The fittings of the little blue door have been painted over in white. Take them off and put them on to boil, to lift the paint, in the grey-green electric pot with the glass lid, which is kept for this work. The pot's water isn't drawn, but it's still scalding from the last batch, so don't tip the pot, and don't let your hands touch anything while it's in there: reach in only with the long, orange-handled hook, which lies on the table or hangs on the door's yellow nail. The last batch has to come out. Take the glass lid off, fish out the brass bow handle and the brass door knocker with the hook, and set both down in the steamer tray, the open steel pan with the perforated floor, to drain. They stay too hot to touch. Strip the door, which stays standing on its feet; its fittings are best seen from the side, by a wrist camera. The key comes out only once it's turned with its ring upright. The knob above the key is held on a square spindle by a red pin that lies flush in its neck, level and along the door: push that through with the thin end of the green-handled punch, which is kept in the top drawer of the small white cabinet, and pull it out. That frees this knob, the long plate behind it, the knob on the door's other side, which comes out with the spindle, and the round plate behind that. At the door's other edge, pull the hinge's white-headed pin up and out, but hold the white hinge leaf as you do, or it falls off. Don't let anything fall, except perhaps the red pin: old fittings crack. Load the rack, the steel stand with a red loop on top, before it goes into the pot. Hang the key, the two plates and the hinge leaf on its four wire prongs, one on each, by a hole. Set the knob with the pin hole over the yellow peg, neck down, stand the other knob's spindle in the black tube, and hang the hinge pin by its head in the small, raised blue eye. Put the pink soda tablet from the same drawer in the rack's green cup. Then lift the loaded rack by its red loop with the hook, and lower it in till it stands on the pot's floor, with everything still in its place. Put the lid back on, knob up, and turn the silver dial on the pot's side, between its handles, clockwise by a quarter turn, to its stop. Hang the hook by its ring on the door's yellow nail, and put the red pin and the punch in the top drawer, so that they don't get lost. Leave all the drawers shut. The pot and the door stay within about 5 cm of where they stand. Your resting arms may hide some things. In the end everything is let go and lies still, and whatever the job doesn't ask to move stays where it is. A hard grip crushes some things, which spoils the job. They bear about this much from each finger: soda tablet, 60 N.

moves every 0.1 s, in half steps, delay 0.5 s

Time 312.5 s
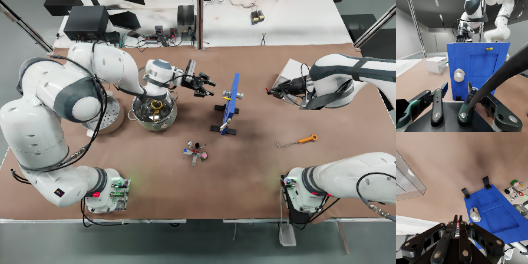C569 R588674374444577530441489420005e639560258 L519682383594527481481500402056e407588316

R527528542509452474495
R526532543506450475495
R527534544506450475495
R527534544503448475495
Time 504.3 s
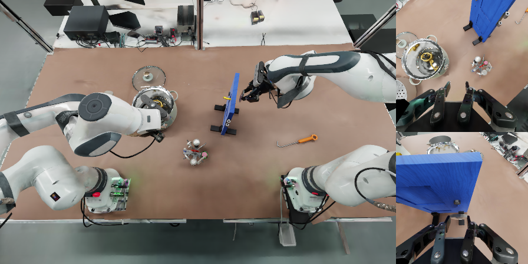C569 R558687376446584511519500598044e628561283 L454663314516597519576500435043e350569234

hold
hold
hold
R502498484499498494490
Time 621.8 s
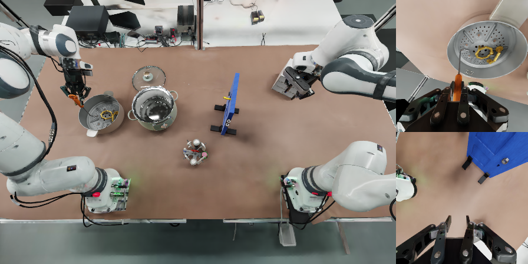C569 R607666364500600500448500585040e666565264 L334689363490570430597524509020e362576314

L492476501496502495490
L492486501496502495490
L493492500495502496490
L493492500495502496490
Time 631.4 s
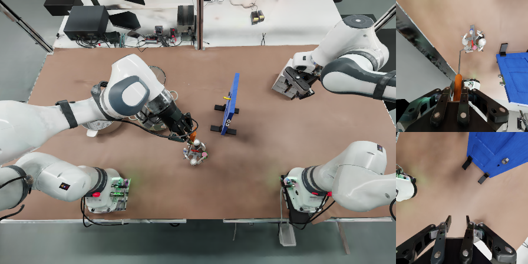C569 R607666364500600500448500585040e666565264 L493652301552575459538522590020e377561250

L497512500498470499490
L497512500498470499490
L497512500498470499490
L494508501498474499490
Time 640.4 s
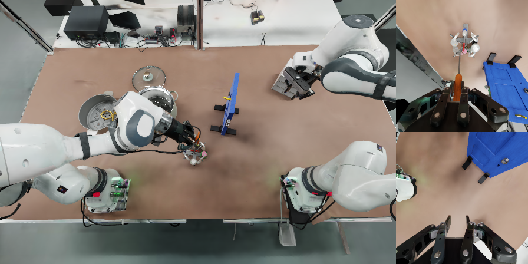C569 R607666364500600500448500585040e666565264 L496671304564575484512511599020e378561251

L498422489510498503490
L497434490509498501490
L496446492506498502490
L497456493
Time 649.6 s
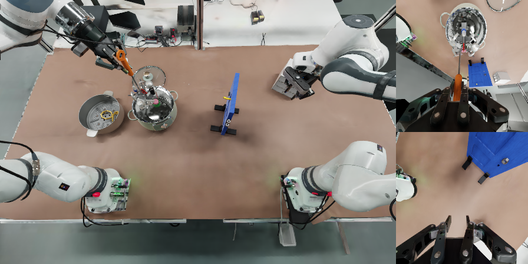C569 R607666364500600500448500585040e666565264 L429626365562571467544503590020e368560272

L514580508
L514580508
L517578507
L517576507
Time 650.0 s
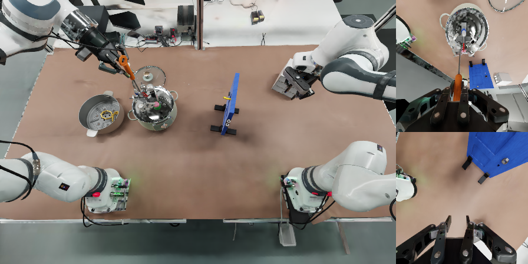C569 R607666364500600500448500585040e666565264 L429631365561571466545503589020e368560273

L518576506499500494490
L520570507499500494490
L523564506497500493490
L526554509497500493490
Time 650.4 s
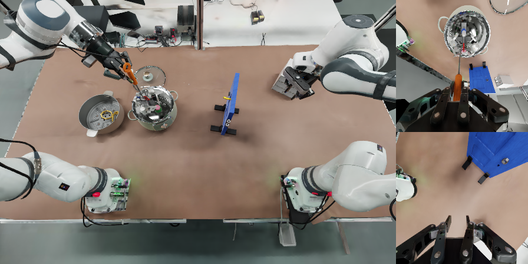C569 R607666364500600500448500585040e666565264 L428641365561572466545504589020e369560274

L527546510495498494490
L531542512495498494490
L532540513495498494490
L533536516492498494490
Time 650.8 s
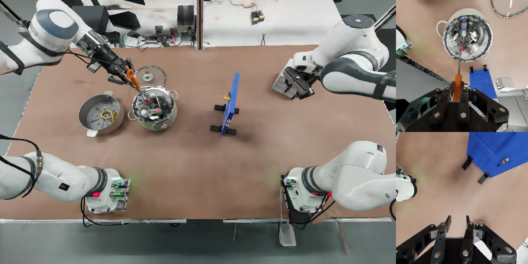C569 R607666364500600500448500585040e666565264 L427649365560573466545504589020e370560277

L533534519491498496490
L534530522490498497490
L535526523487498498490
L538522523484498498490
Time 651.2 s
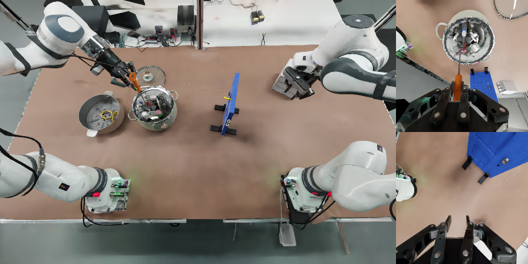C569 R607666364500600500448500585040e666565264 L427654366559573465545507589020e372561280

L538518520481498499490
L538518520480498500490
L536518519480498500490
L532518513484498498490
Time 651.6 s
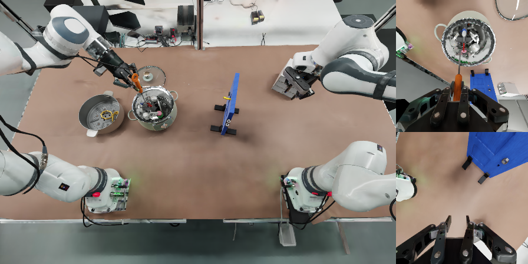C569 R607666364500600500448500585040e666565264 L428658367558573463545509589020e373561284

L530516509488498496490
L528514503491498496490
L527514500491498496490
L526514499491498496490
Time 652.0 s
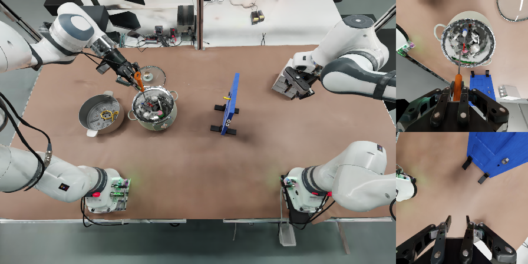C569 R607666364500600500448500585040e666565264 L429659370556572459545515588020e376563289

L526514499491498496490
L525516496492498494490
L525516496492498494490
L525514496492498494490
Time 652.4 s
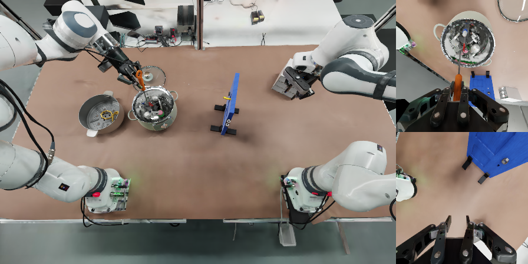C569 R607666364500600500448500585040e666565264 L430659371555572457545518588020e377564292

L525514496492498494490
L525514496492498494490
L525514496492498494490
L525514496494498495490
L522514496492498497490
L516516499494498498490
L513516499
L510516500
L511516498
L511516498
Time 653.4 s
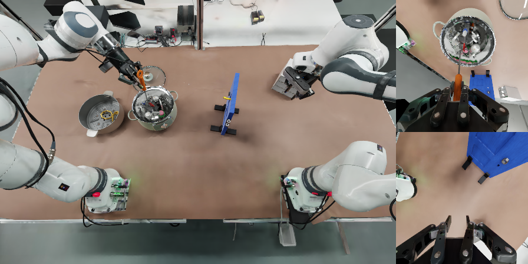C569 R607666364500600500448500585040e666565264 L432659371556571457545518587020e377564293

L508516499
L506516499
L506516499
L506514499
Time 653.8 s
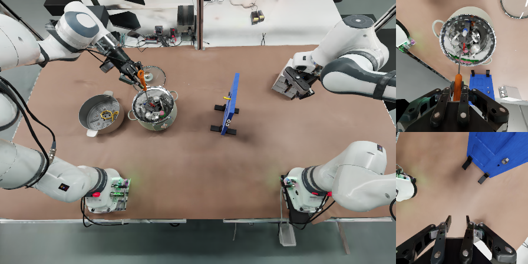C569 R607666364500600500448500585040e666565264 L432659371556570456545519587020e378564293

L503512500
L501508498
L498506499
L497506500
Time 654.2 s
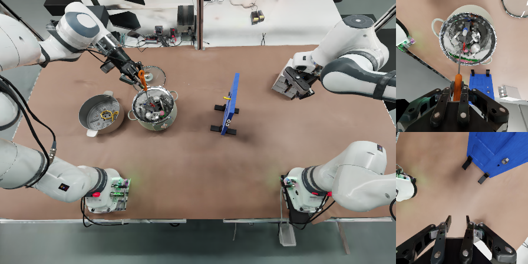C569 R607666364500600500448500585040e666565264 L433659371557569456544519588020e378565293

L494506495498500503490
L491508491495500504490
L487508483495500504490
L484508478496502505490
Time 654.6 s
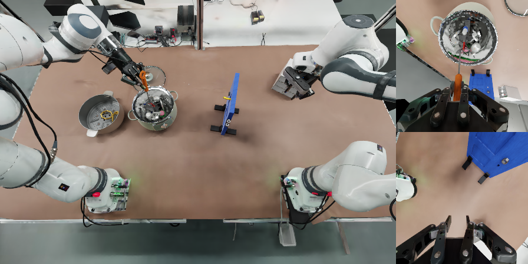C569 R607666364500600500448500585040e666565264 L434660371557569455544520587020e378565294

L480506473
L477506466
L472506460
L468506455
L467502454
L464498451
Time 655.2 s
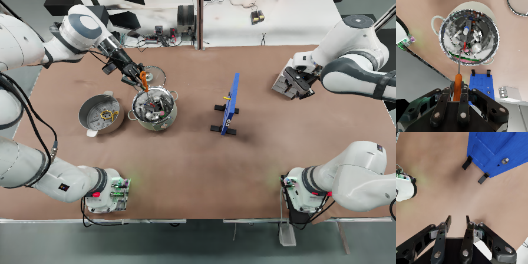C569 R607666364500600500448500585040e666565264 L434661371557568454544522587020e378565295

L466486458
L468476462
L472468467504502505490
L472462470503502507490
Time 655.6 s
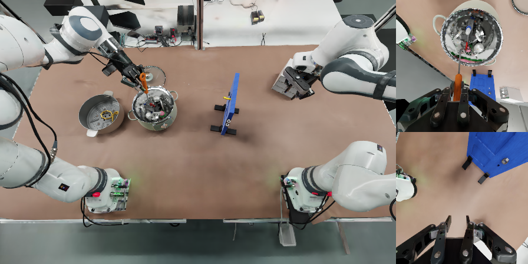C569 R607666364500600500448500585040e666565264 L433662369557567453544523587020e378565294

L473454473503502507490
L473444476504502505490
L474440478504502505490
L474438481504502505490
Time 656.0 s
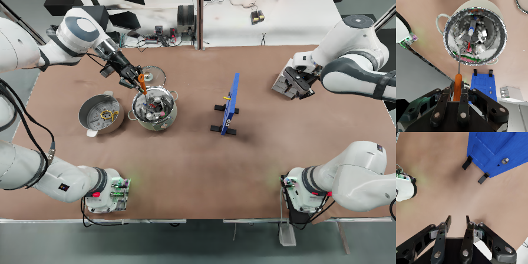C569 R607666364500600500448500585040e666565264 L432660366558567453544523587020e377564292

L473450486504502505490
L474462488505502506490
L473472490505502506490
L473478490504502505490
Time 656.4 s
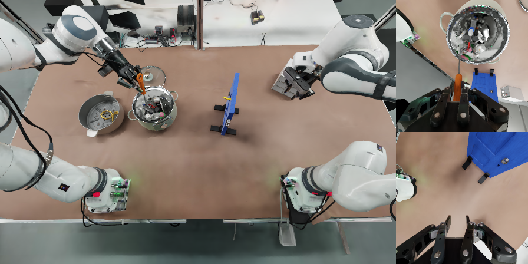C569 R607666364500600500448500585040e666565264 L432657365558567453543524587020e376563290

L474478491504502505490
L475478490504502505490
L475478490504502505490
L475478490504502505490
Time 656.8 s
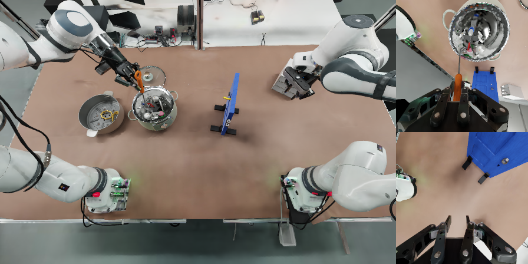C569 R607666364500600500448500585040e666565264 L432653364558567453543524587020e375562287

L475478490504502505490
L475478490504502505490
L479480492504502505490
L485484494
L491490496
L497498498
L498504499
L498504499
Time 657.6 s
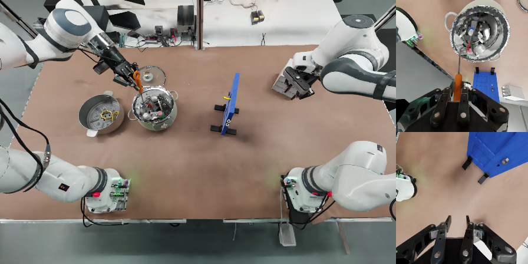C569 R607666364500600500448500585040e666565264 L430652363557568453544524587020e374562287

L498504499
L498504499
L498504499
L498504499
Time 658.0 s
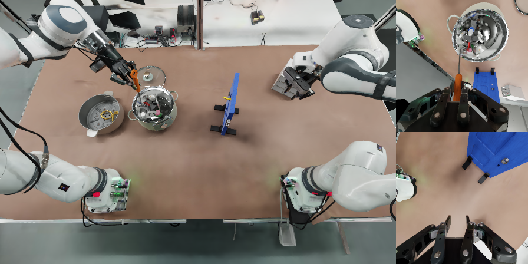C569 R607666364500600500448500585040e666565264 L429649363556569453544523587020e374562285

L502504501
L505504506
L509504509
L512504511
L515504516
L519504518
L521504522
L522506524
L524506525
L526506526
L526506526
L527506527
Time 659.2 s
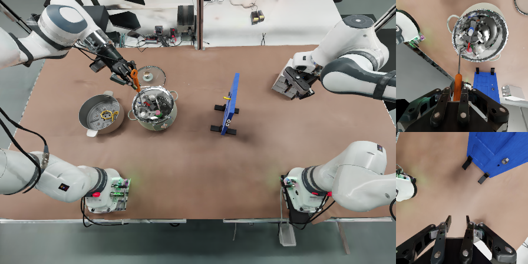C569 R607666364500600500448500585040e666565264 L429649363555569453544523587020e374562285

L528504526
L530504527
L528502523
L526502519
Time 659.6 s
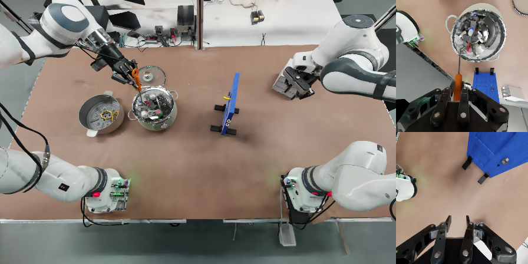C569 R607666364500600500448500585040e666565264 L430649365555569453544523587020e374562286

L524508518
L522514514
L522520514
L522524514
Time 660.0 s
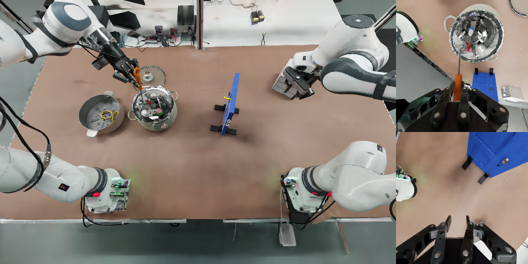C569 R607666364500600500448500585040e666565264 L431650366554570453544524587020e375563288

L522528514
L524530515502498494490
L524530515502498494490
L522532514503498492490
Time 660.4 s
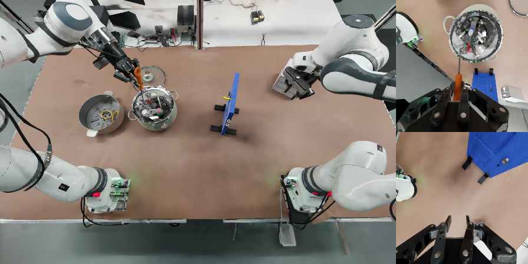C569 R607666364500600500448500585040e666565264 L431650367554570453544524587020e376563289

L523532512503500492490
L523532509503500492490
L523530509503500492490
L523528509503500492490
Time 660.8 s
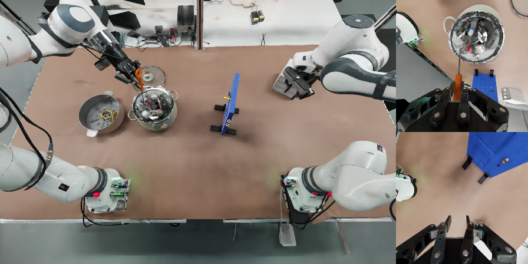C569 R607666364500600500448500585040e666565264 L431653367553570452544526586020e376563290

L523526509504498491490
L523524509504498491490
L523524509504498491490
L524522508503498490490
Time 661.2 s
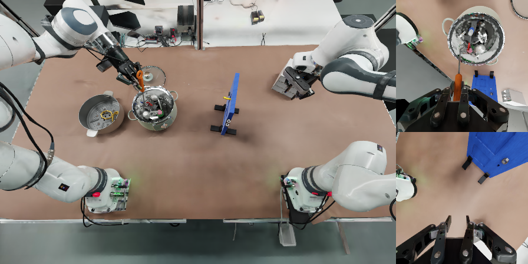C569 R607666364500600500448500585040e666565264 L431656367553570452543526586020e377564291

L524522508503498490490
L526524509503500490490
L525520510504500491490
L525516510504498491490
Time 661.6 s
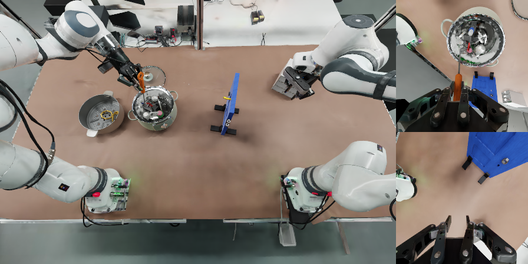C569 R607666364500600500448500585040e666565264 L431658367553570452543526586020e377564292

L525512510504498491490
L523512509503498492490
L523512509503498492490
L523512509503498492490
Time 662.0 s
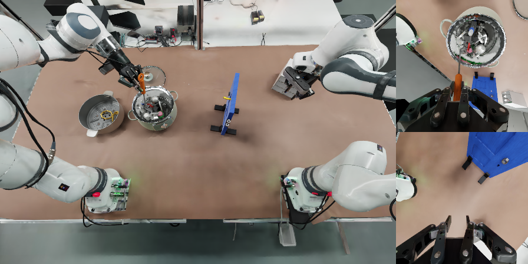C569 R607666364500600500448500585040e666565264 L431660367553570452544526586020e378564293

L523512509503498492490
L523512509503498492490
L520512507503500492490
L514512505502500494490
L507514500
L504516501
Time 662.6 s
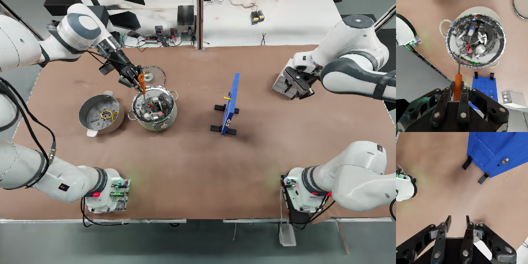C569 R607666364500600500448500585040e666565264 L432660367553570452544526586020e378564293

L503516500
L503516500
L503516500
L503516500
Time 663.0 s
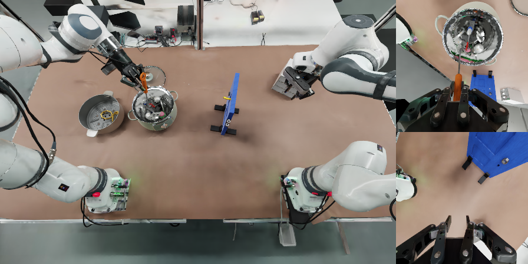C569 R607666364500600500448500585040e666565264 L434660369555569454544523587020e378564293

L501516498
L500514497
L497512498
L496508499
L494508501
L494506501
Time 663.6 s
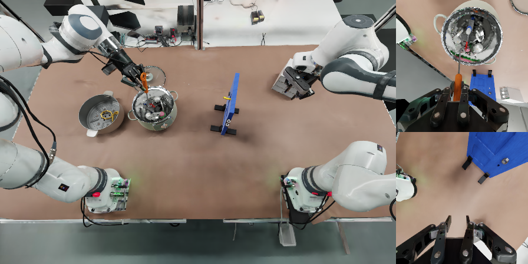C569 R607666364500600500448500585040e666565264 L434660369556569454544523587020e378565293

L494506501
L494506501
L494508501
L494506501
L494506501
L494506501
L494506501
L494506501
L496506499
L496506499
L496504499
L496504499
L496502499
L496502499
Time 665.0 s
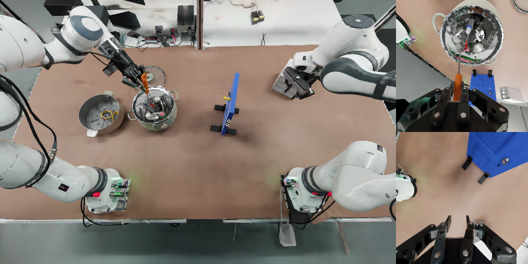C569 R607666364500600500448500585040e666565264 L435661369556568453544523587020e378565294

L496502499
L496502499
L496502499
L496502499
L496502499
L496502499
L496502499
L496502499
L496502499
L496502499
L496502499
L496500499
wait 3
L494500495
L491500489
L487500483
L485498479
L485494477
L484492474
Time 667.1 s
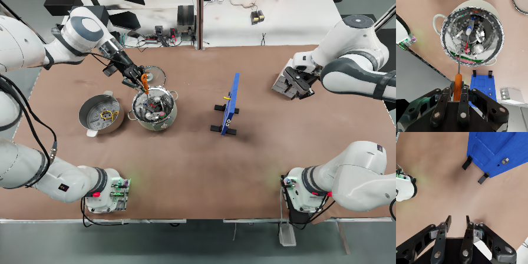C569 R607666364500600500448500585040e666565264 L434662368556569453544523587020e378565294

L489488477
L489488477
L489488477
L490490480
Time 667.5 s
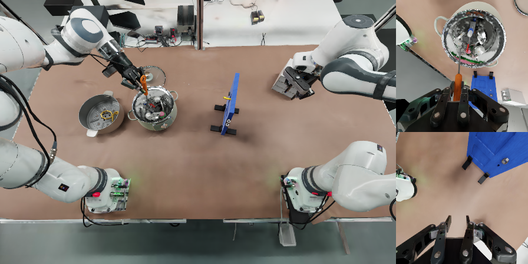C569 R607666364500600500448500585040e666565264 L433663367555569453544524586020e378565294

L488490479
L488490479
L490490480
L492490484
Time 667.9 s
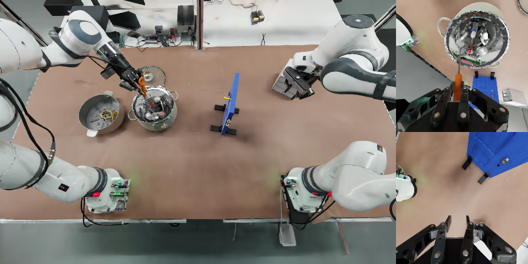C569 R607666364500600500448500585040e666565264 L431663365555569453544524586020e377564292

L494490488
L496490492
L496490492
L497492493
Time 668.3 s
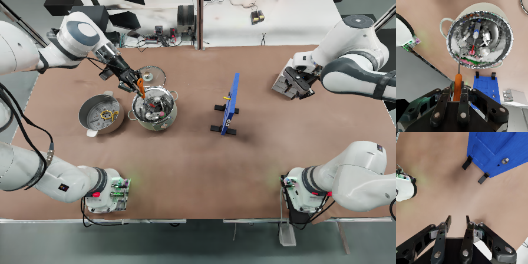C569 R607666364500600500448500585040e666565264 L430663363555569452544524586020e376563290

L499494494
L499494494
L498494496
L498494496
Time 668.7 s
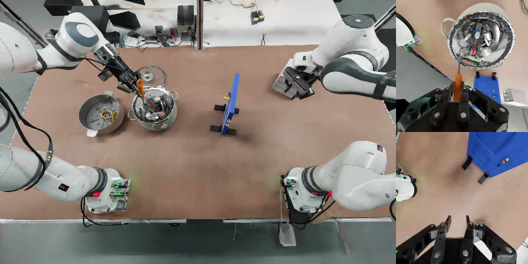C569 R607666364500600500448500585040e666565264 L430663362555569453544524586020e376563289

L498494496
L498494496
L498494496
L500494497
L500496497
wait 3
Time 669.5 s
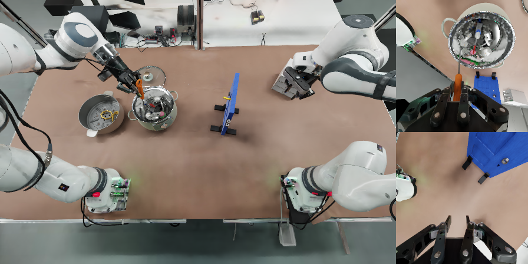C569 R607666364500600500448500585040e666565264 L429663362556569453544524587020e376563289

hold
L503486500
L503470500
L503454500
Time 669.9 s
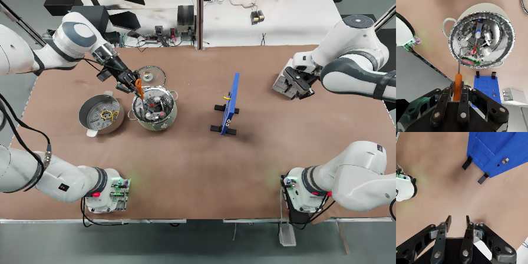C569 R607666364500600500448500585040e666565264 L429662362556569453544523587020e375563288

L501440498
L501430498
L500426500
L502414501495498504490
L500402503495498504490
L519404501
